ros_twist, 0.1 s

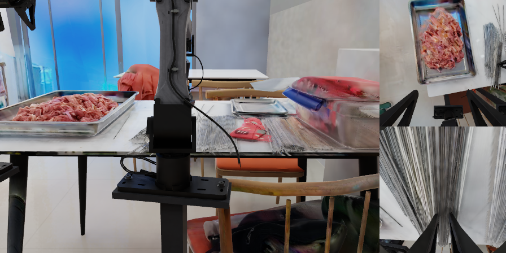R 331 -146 21, 1 15 -99, -17 -97 -15, 22. L 278 268 305, 47 -2 -88, -2 -100 1, 92. Camera -524 -353 262, 95 17 -26, 18 -98 0

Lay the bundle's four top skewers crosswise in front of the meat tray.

right_twist: {linear: {x: 0.002, y: 0.003, z: 0.010}, angular: {x: 0.00, y: 0.00, z: 0.00}}
right_gripper: {position: 0.010}
left_twist: {linear: {x: 0.000, y: 0.000, z: 0.000}, angular: {x: 0.00, y: 0.00, z: 0.00}}
left_gripper: {position: 0.092}
